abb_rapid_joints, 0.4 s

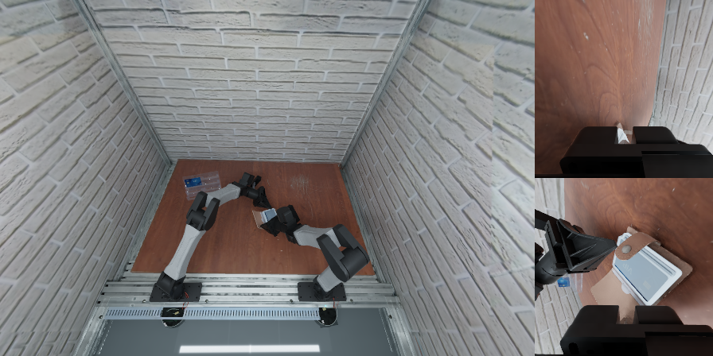R joints 32 91 33 16 -9 82, 281 -49 49, 53 51 -67, -49 -46 -74, 0. L joints -28 149 113 -20 55 -41, 396 -90 31, -11 -88 -47, -4 -47 88, 0. Camera -118 -52 935, 62 -2 -78, -1 -100 2
T_ROB_R: MoveAbsJ [31.7,91.4,32.6,15.9,-8.8,82.0], vmax, fine, tool0;
T_ROB_R: g_MoveTo 0.0;
T_ROB_L: MoveAbsJ [-28.4,148.8,113.3,-19.9,55.1,-41.1], vmax, fine, tool0;
T_ROB_L: g_MoveTo 0.0;

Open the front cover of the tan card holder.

T_ROB_R: MoveAbsJ [35.6,93.0,29.6,17.5,0.6,91.1], vmax, fine, tool0;
T_ROB_L: MoveAbsJ [-28.9,149.1,112.5,-21.7,52.8,-40.5], vmax, fine, tool0;
